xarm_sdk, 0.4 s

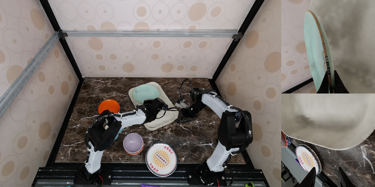R 284 -190 105, -19 51 -84, 31 -78 -54, 40. L 413 1 112, 84 3 -55, -54 -7 -84, 9. Camera -125 52 874, 63 0 -77, 1 -100 0
right.set_servo_cartesian([284.0, -190.0, 104.5, -147.1, -0.6, 21.2])
right.set_gripper_position(364)
left.set_servo_cartesian([412.8, 0.6, 112.4, -123.2, -2.1, -86.3])
left.set_gripper_position(81)

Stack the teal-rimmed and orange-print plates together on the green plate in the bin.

right.set_servo_cartesian([219.4, -182.6, 91.5, -133.1, -3.4, 17.9])
right.set_gripper_position(372)
left.set_servo_cartesian([410.6, 2.4, 51.2, -125.3, -0.1, -83.9])
left.set_gripper_position(0)
